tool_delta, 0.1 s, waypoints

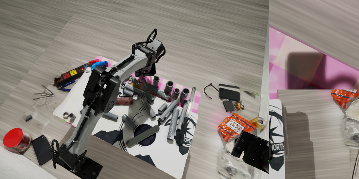R 329 493 76, 22 87 44, 90 0 -44, 94. L 48 772 499, -1 96 29, 100 -1 6, 46. Camera 813, 0 89 46, 100 0 0

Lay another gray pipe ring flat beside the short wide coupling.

R500500500 L495498510501500500499
